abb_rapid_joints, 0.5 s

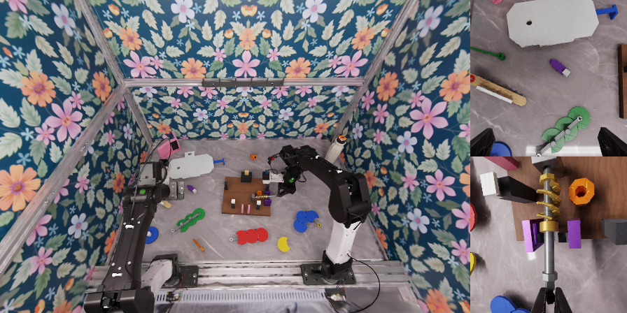R joints 18 111 90 -74 -19 -60, 307 -151 93, -21 28 -94, 94 -20 -27, 8. L joints 5 59 60 -56 3 3, 270 316 211, 57 0 -82, 0 -100 0, 94. Camera -119 62 883, 64 -1 -77, -1 -100 0
T_ROB_R: MoveAbsJ [17.5,110.7,89.5,-74.4,-18.9,-59.5], vmax, fine, tool0;
T_ROB_R: g_MoveTo 8.0;
T_ROB_L: MoveAbsJ [4.6,58.6,60.2,-55.6,3.0,2.8], vmax, fine, tool0;
T_ROB_L: g_MoveTo 94.1;

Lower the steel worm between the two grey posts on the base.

T_ROB_R: MoveAbsJ [18.4,110.6,89.3,-73.3,-19.2,-58.6], vmax, fine, tool0;
T_ROB_R: g_MoveTo 0.0;
T_ROB_L: g_MoveTo 94.2;
